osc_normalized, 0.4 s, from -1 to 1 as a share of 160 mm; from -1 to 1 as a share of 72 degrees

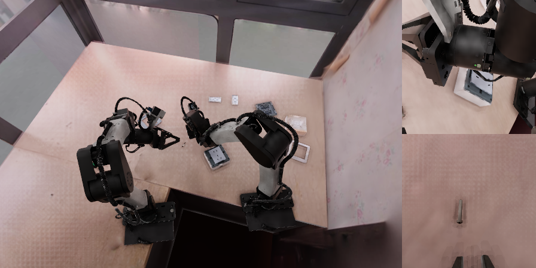R 366 19 35, 70 16 -69, 24 -97 1, 14. L 253 112 140, 10 -91 -41, -63 -38 68, 94. Camera -142 23 865, 48 -3 -88, -10 -99 -2

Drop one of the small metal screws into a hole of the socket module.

[-0.018, -0.005, -0.074, -0.016, 0.023, 0.004, 0.71, 0.000, 0.000, 0.000, 0.000, 0.000, 0.000, -1.00]
